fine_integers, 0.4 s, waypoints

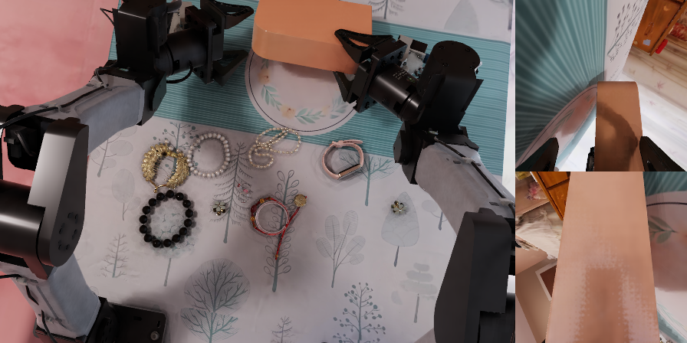R 477 -69 85, 57 75 -33, -52 1 -86, 46. L 490 82 54, 58 -70 -41, 57 -1 82, 76. Camera 173 3 751, 14 3 -99, 18 -98 0
47746,-6887,8508,-16414,9837,-1448,4567,49024,8208,5426,16803,10801,1489,7566

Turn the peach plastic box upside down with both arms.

47476,-7147,8010,-16430,9990,-1365,4046,50061,5827,5761,16699,10901,1583,7578
